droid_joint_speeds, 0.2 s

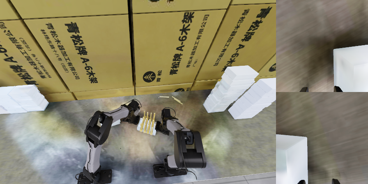R joints -5 82 37 -30 -9 19, 259 -221 27, 26 14 -95, -36 -91 -23, 30. L joints -35 120 82 -39 12 -12, 337 -48 22, 6 -29 -95, -43 -87 24, 30. Camera -101 -42 864, 68 -4 -73, -9 -100 -2

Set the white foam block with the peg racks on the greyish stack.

[0.00, -0.17, 0.10, -0.33, 0.01, 0.04, 0.67, 0.06, -0.14, 0.11, -0.24, -0.02, 0.01, 0.68]
